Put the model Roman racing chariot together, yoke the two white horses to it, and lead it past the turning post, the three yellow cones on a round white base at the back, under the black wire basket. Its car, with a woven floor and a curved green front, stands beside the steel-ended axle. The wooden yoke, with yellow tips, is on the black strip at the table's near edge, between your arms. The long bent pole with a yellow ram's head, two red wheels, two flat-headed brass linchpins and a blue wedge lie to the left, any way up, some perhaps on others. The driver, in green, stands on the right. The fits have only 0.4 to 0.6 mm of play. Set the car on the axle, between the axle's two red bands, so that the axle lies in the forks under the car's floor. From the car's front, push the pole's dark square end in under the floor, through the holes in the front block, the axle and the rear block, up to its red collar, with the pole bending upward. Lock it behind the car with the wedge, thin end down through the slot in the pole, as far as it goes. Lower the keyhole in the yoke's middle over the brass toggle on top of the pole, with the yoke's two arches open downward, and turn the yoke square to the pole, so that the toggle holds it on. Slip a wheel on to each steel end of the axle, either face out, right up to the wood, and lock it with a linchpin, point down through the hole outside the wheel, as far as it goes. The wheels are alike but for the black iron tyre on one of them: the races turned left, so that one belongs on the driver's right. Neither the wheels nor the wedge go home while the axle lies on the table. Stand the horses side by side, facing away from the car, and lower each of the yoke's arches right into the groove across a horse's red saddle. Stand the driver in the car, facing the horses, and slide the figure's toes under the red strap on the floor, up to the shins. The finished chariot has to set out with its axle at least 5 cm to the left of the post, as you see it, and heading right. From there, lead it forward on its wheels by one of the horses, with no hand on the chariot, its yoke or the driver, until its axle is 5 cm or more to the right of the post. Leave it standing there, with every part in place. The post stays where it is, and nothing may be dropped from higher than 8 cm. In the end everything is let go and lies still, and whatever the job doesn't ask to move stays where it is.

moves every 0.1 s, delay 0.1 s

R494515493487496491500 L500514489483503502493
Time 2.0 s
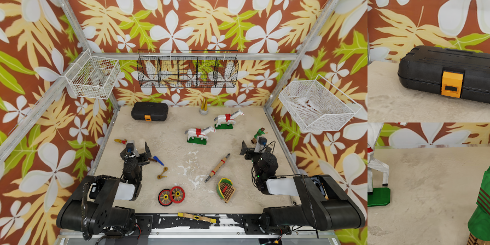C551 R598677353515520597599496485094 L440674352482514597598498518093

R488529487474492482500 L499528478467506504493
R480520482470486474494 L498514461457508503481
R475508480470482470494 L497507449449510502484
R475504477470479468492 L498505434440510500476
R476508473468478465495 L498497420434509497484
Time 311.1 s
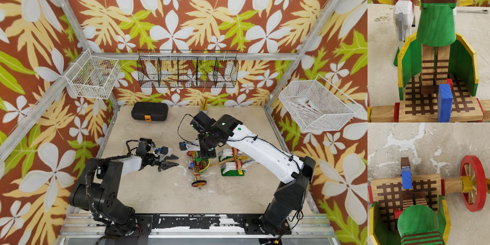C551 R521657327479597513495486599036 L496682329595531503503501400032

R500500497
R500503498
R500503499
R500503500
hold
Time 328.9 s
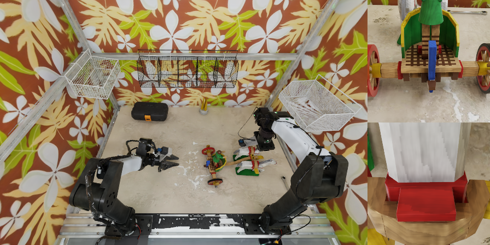C551 R605674340524597500505499600017 L496682329595531502502500400029

R526499501500496498490
R525499501500496498490
R524499501500495498490
R523499502500495498490
R517499502500496498490
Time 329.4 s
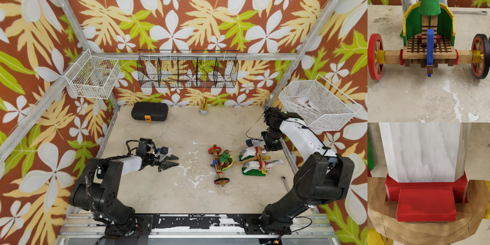C551 R614674339524597500505499600017 L496682329595531502502500400029

R515499503500496498490
R513499503500496498490
R513499503500497498490
R511499503500497498490
R511500503500497498490
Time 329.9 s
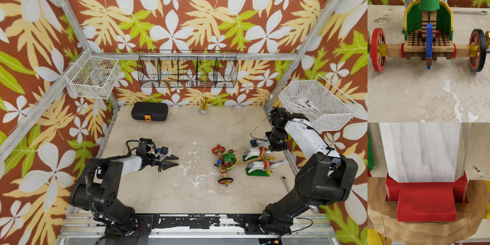C551 R619674339524597500504499600017 L496682329595531502502500400029

R511500504500497498490
R510500504500498498490
R510501503
R510501503
R508501503
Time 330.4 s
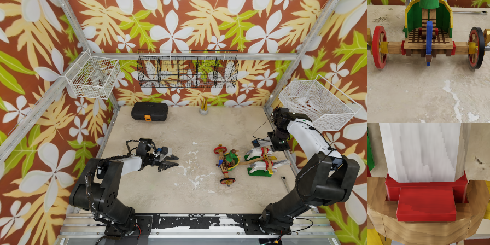C551 R621674338524597500505499600017 L496682329595531502502500400029

R507501504
R505501504
R504501504
R504501504
R504501504
